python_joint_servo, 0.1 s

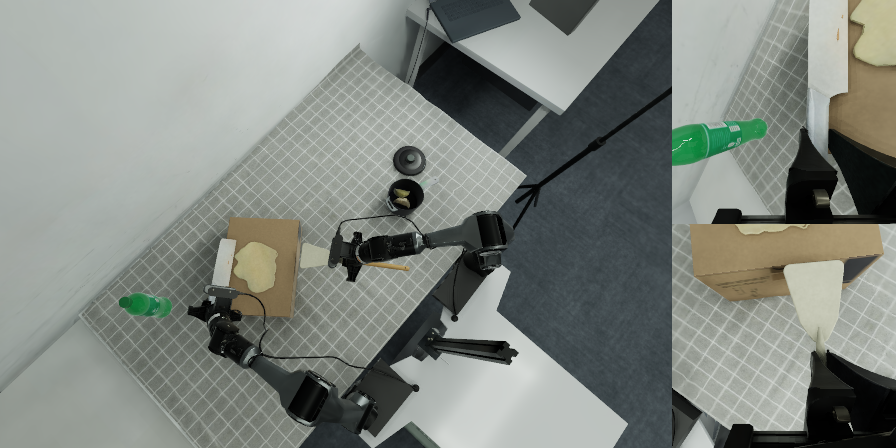R joints 47 104 -79 -8 46 20, 311 12 134, 34 23 -91, 55 -84 -1, 12. L joints 13 111 -86 -18 35 84, 507 369 136, 59 -4 -81, -71 -51 -49, 27. Camera 184 188 1273, 18 -20 -96, -74 -67 0
right.servo_j([0.813, 1.821, -1.387, -0.133, 0.806, 0.340])
right.gripper.move(0.012)
left.servo_j([0.223, 1.937, -1.510, -0.312, 0.618, 1.459])
left.gripper.move(0.027)

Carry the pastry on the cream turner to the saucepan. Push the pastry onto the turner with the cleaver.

right.servo_j([0.868, 1.838, -1.353, -0.170, 0.761, 0.397])
right.gripper.move(0.000)
left.servo_j([0.226, 1.945, -1.499, -0.315, 0.588, 1.463])
left.gripper.move(0.000)
